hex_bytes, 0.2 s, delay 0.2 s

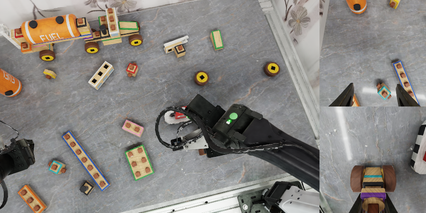R 145 681 83, 0 100 0, -21 0 98, 30. L -373 604 53, -16 87 47, 95 0 32, 65. Camera 759, 0 96 27, 100 0 0

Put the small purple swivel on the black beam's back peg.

7D27DD87B8347CA811FFF8008008008008008004BE
